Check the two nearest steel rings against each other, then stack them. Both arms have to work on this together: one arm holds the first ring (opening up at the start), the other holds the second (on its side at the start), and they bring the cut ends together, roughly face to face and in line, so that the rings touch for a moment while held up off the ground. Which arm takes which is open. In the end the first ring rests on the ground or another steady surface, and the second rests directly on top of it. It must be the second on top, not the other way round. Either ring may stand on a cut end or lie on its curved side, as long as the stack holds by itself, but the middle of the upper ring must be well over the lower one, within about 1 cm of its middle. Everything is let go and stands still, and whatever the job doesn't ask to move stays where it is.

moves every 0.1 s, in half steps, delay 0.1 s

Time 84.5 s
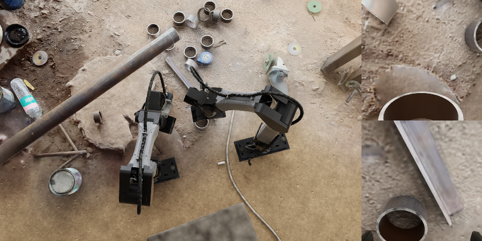C573 R530843361499599510598499518087 L490830347523595520592485464058

R550484510495492498500 L553508524503484505490
R546492506494492497500 L546506524503488505490
R549492508494492497500 L553502529505488504490
R552492509495492498500 L559498537509486504490
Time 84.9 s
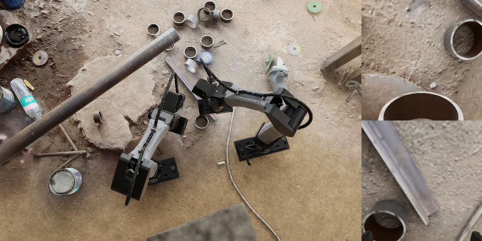C573 R536839365500599511599498517087 L499833346522596517592485465058

R546494506495492498500 L556494539509488504490
R553492511494492501500 L564496541510488502490
R557492515494490501500 L566498545510488502490
R549496508494490501500 L554498540511490503490
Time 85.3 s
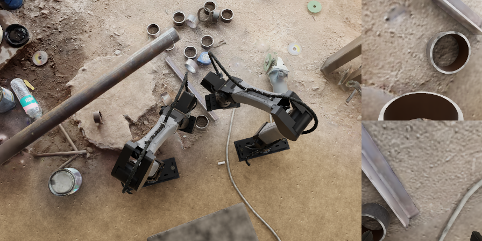C573 R544837369500599512599498517087 L509835348521596516593485466058

R554492513494490501500 L555502537513492503490
R555492515492486502500 L549504538513490503490
R548494511492488502500 L542506537511490503490
R543492509492488502500 L533506533510492502490
